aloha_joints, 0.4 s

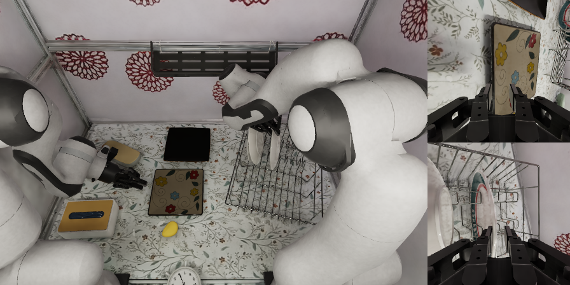R joints 8 11 7 -124 -40 115 9, 514 -293 195, -4 -59 -81, -26 -77 58, 17. L joints 0 11 9 -152 -68 126 24, 360 226 68, 0 -74 -67, 0 -67 74, 26. Camera -130 -54 903, 64 0 -77, -1 -100 0
[0.004, 0.195, 0.155, -2.650, -1.187, 2.195, 0.421, 0.31, 0.138, 0.189, 0.123, -2.159, -0.694, 2.001, 0.164, 0.20]

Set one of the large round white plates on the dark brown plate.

[0.004, 0.195, 0.155, -2.650, -1.187, 2.195, 0.421, 0.30, 0.137, 0.207, 0.123, -2.145, -0.705, 1.995, 0.173, 0.09]
